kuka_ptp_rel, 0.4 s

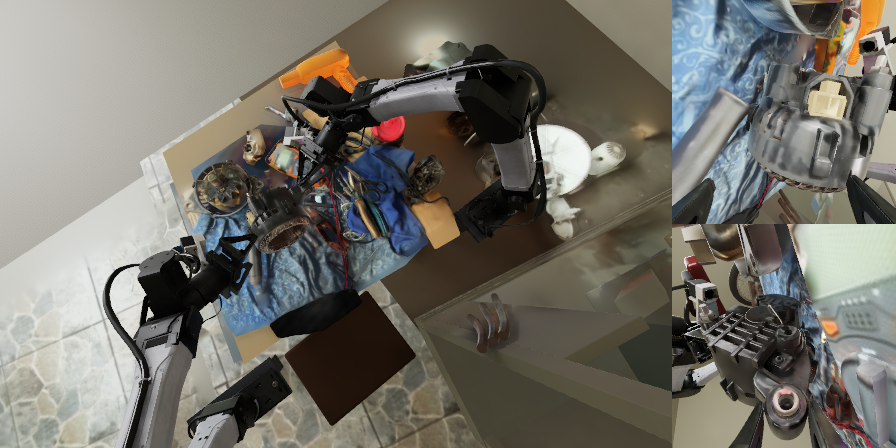R joints 33 126 85 -19 -62 50, 322 -14 84, -28 88 -39, -15 -44 -88, 31. L joints -21 80 39 -12 42 -56, 259 180 95, 19 -78 -60, 25 -55 80, 91. Camera 83 76 780, 16 -12 -98, -60 -80 0

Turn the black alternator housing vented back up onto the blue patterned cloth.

R: PTP_REL {A1 0.07, A2 -0.30, A3 0.16, A4 -0.32, A5 -0.27, A6 -1.46}
R: GRIP(0.0)
L: PTP_REL {A1 -2.86, A2 5.82, A3 1.72, A4 4.28, A5 -0.47, A6 -0.91}
L: GRIP(91.6)
